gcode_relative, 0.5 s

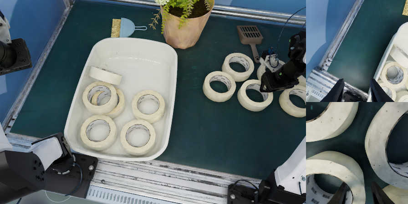R 396 -331 36, 13 8 -99, 41 -91 -2, 37. L 189 420 262, 43 23 -87, 49 -87 1, 42. Camera -117 -1 746, 47 9 -88, 19 -98 0

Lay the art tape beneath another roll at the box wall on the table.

T1 G91 G1 X2.1 Y53.1 Z38.0 A1.0 B-2.2 C6.9 S38.0
T2 G91 G1 X0.0 Y0.0 Z0.0 A0.0 B0.0 C0.0 S41.9
